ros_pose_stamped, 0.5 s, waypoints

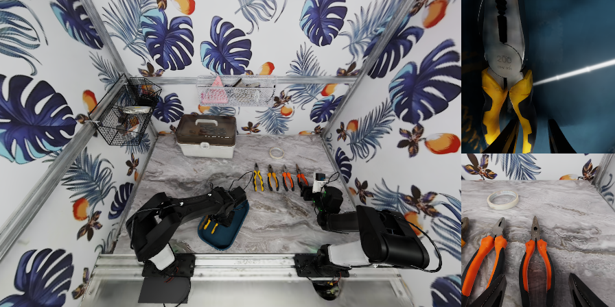R 342 -337 59, 91 1 -41, 1 -100 0, 65. L 175 107 18, 3 11 -99, -35 -93 -12, 29. Camera -53 60 802, 62 0 -78, 0 -100 0
right_pose: {position: {x: 0.3417, y: -0.3366, z: 0.0590}, orientation: {x: -0.838, y: -0.006, z: -0.545, w: 0.004}}
right_gripper: {position: 0.0652}
left_pose: {position: {x: 0.1746, y: 0.1072, z: 0.0183}, orientation: {x: -0.982, y: 0.180, z: -0.007, w: 0.058}}
left_gripper: {position: 0.0294}

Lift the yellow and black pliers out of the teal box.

right_pose: {position: {x: 0.3324, y: -0.3206, z: 0.0608}, orientation: {x: -0.844, y: -0.017, z: -0.536, w: 0.013}}
right_gripper: {position: 0.0760}
left_pose: {position: {x: 0.1758, y: 0.1065, z: 0.0173}, orientation: {x: -0.983, y: 0.177, z: -0.006, w: 0.059}}
left_gripper: {position: 0.0000}
